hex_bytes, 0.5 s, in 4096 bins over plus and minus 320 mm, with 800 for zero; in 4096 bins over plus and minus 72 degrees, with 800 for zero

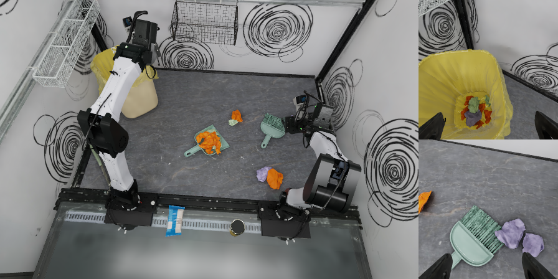R 360 807 545, -16 65 75, 98 0 20, 72. L -270 598 709, -41 53 74, 87 1 49, 92. Camera 945, 1 88 48, 100 -1 0

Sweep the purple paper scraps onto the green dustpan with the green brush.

800800800800800800380658ADC5F24A2752A95022
